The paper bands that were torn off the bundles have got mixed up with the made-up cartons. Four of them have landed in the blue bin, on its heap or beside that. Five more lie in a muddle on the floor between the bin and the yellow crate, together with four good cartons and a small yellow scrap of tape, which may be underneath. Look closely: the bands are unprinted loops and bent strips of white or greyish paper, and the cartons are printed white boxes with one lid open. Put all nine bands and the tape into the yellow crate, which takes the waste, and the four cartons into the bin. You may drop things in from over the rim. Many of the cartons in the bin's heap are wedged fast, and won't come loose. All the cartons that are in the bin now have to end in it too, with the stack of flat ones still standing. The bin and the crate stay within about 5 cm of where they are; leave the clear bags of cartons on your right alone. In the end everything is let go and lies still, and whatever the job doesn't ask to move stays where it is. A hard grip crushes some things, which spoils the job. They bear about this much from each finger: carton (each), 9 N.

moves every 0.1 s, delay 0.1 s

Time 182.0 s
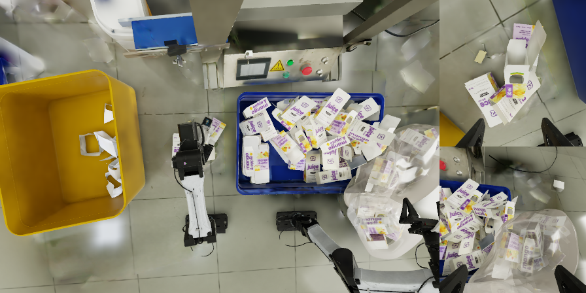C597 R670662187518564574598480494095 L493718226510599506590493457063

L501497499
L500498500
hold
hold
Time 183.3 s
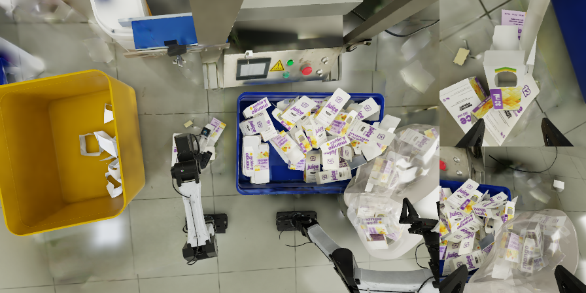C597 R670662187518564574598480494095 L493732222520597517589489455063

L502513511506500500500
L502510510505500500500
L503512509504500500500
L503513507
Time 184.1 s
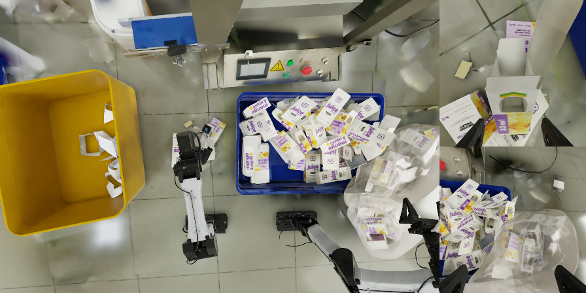C597 R670662187518564574598480494095 L494738225520596521588492453063

L502513504
L502510503
L502508502
L502507501
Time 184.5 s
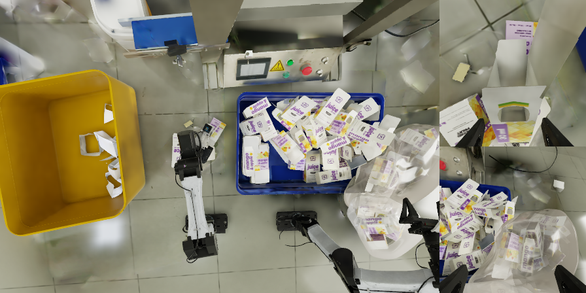C597 R670662187518564574598480494095 L494740225520596521588492453063

L502507500
L501505500
L500503501
hold
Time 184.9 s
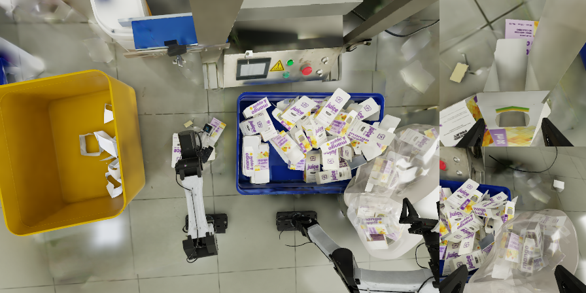C597 R670662187518564574598480494095 L495741225520596521588492454063

hold
hold
hold
L500500499500500500478
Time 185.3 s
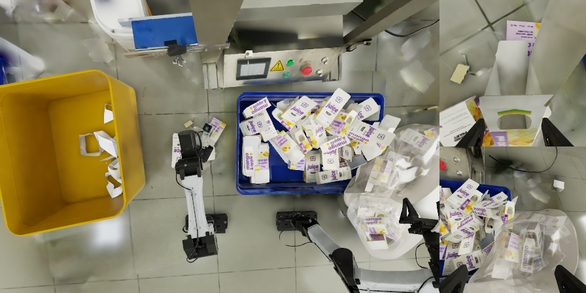C597 R670662187518564574598480494095 L495741226520596522589492454063

L500500499500500500478
L500500500500500500488
hold
hold
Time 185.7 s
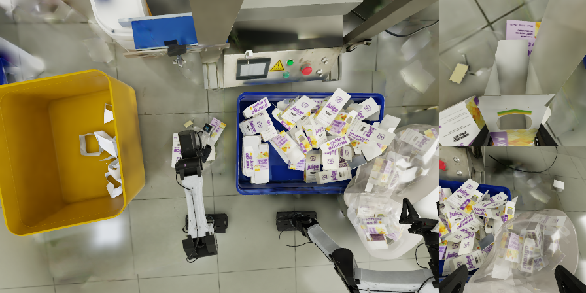C597 R670662187518564574598480494095 L495741226520596521589492454043

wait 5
L500485500
L500471500
L500453501
L500441501
L500435497502493501500
L501433492502487501500
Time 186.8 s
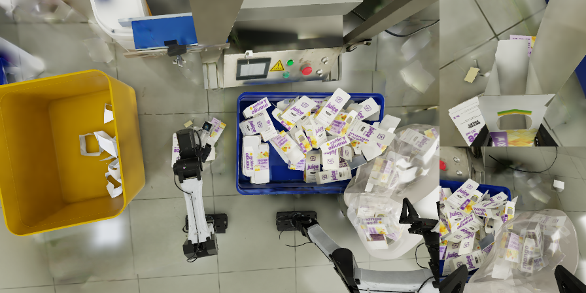C597 R670662187518564574598480494095 L494727229520595525589493455043

L501429489502480501500
L499421489504476503500
L497425489505476504500
L496435487504477503500
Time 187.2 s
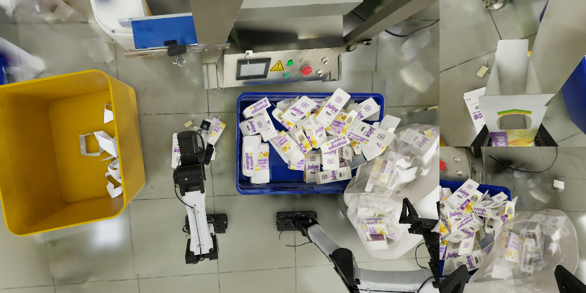C597 R670662187518564574598480494095 L496706230515594532596495472043

L495460485501483503500
L494478486499489503500
L494492488498493503500
L495492492500496503500
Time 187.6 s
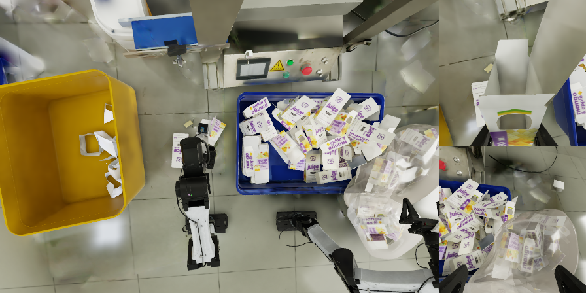C597 R670662187518564574598480494095 L496699228510594533599495484043

L495491495501497503500
L496491496502498503500
L496490497502499503500
L497490498503500502500
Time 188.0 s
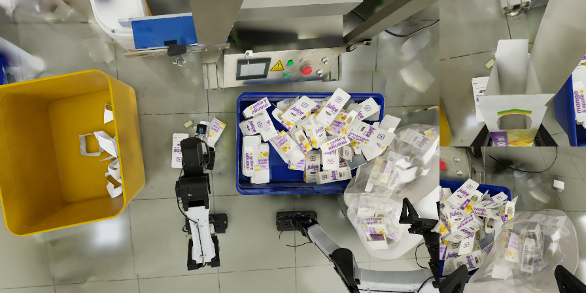C597 R670662187518564574598480494095 L495699227508594532599496486043

L499491499503500501500
L500494499
L500497500
hold
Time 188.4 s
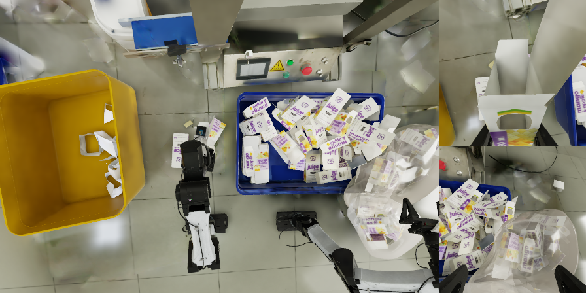C597 R670662187518564574598480494095 L494696226507594534599497486043

hold
hold
L513502497499504501500
L527504492499509502500
L539505487499512503500
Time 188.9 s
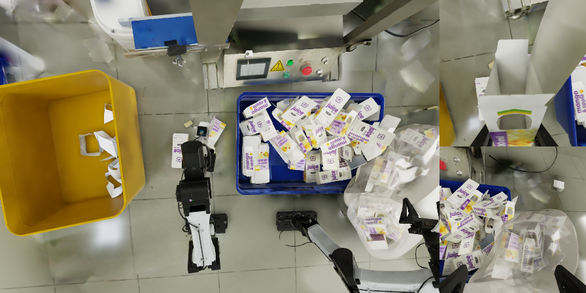C597 R670662187518564574598480494095 L498696226508594534598498483043

L543507483498514503500
L540507485499513504500
L527508491499509503500
L527510491498509504500
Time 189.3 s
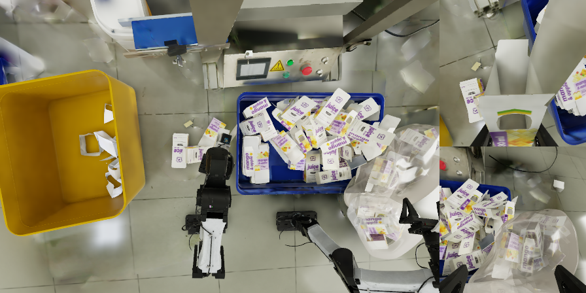C597 R670662187518564574598480494095 L513696219511594532594500467043

L530510491498509504500
L536511488498511504500
L530509490499509503500
L528509490499509503500
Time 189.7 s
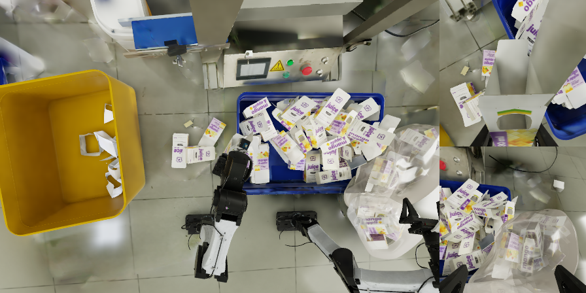C597 R670662187518564574598480494095 L524698215512595529589503454043

L530508490499509503500
L535510488498510504500
L530510490498508503500
L529511490498508503500
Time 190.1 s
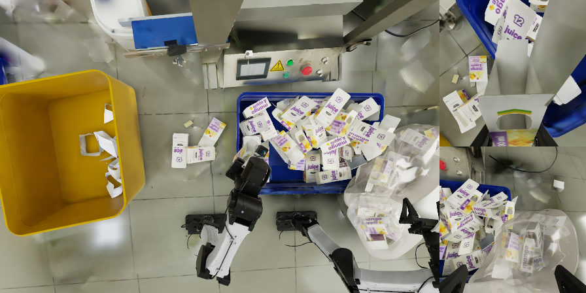C597 R670662187518564574598480494095 L536698211513595528582505443043

L530513490497508504500
L535514489497510505500
L531515491496508504500
L530515493496508504500
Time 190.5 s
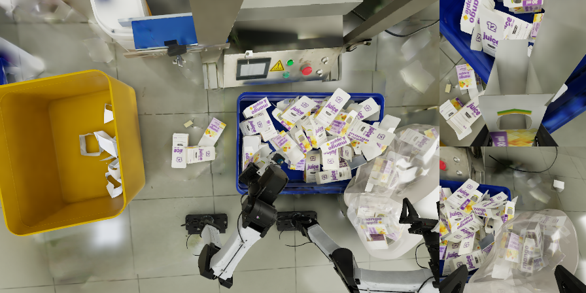C597 R670662187518564574598480494095 L547699206515595526574507433043

L532514493496508505500
L536514491497510505500
L531513491496509505500
L529515491496508505500
